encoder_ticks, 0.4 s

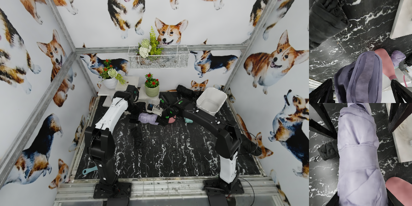R joints 40 113 102 -49 -16 -28, 346 48 178, 19 52 -83, 95 -30 3, 54. L joints -15 106 99 -68 20 -89, 371 141 184, 14 -38 -91, 93 -28 26, 91. Camera -127 66 901, 65 0 -76, -3 -100 -2
2502,3329,3210,1486,1869,1726,54,1873,3254,3169,1273,2275,1035,91

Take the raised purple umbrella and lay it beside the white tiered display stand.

2502,3327,3210,1486,1869,1726,14,1871,3247,3149,1289,2275,1033,91
